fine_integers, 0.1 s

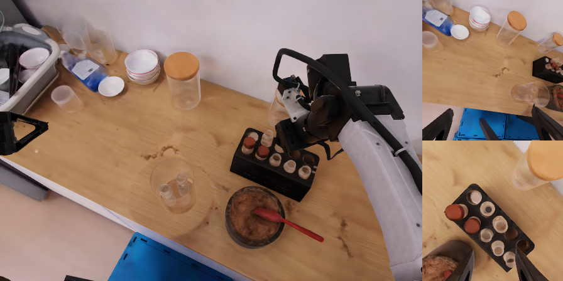R 424 -113 182, 31 17 -94, 51 -86 1, 48. L 278 385 310, 65 -27 -71, -5 -95 31, 92. Camera 102 9 703, 47 9 -88, 19 -98 0
42364,-11320,18212,-29067,-7984,-5335,4800,27838,38482,31043,26453,889,9947,9180

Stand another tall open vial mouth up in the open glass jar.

43656,-11874,15977,-27893,-9858,-5456,4776,27842,38485,31036,26452,887,9934,9180
